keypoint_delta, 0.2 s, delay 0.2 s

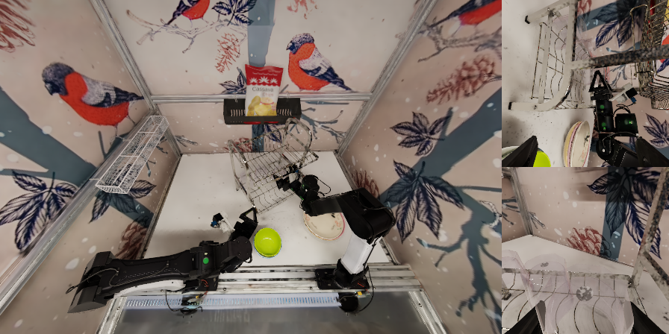R 152 650 500, -57 9 82, 82 1 57, 72. L -13 591 233, 35 32 88, 32 -92 21, 90. Camera 797, -1 77 64, 100 1 0

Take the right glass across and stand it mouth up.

R522473451533498524468496477 L500500500502496501498504499
